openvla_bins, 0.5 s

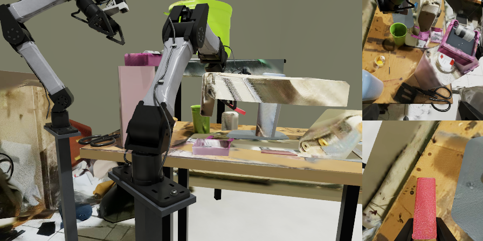R 199 -60 1004, 48 73 49, 28 41 -87, 26. L -231 -298 914, 68 72 -14, -20 0 -98, 92. Camera 238, 1 -98 -20

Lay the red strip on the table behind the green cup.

128 131 129 128 128 129 59 128 128 128 128 128 128 255
